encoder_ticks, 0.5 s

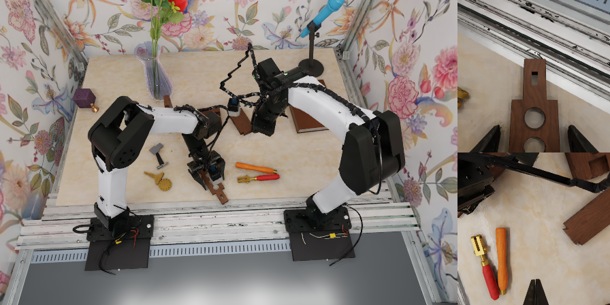R joints 26 87 69 -60 -15 -47, 258 -123 142, 8 32 -94, 97 -26 -1, 0. L joints -46 118 70 -56 38 111, 140 16 18, -56 -31 -77, -48 88 -1, 66. Camera -191 -34 829, 47 -1 -88, -4 -100 -1
2344,3042,2835,1370,1876,1516,0,1530,3387,2847,1406,2485,3314,66

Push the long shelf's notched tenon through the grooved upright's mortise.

2344,3042,2835,1370,1876,1516,0,1530,3387,2847,1406,2487,3314,25
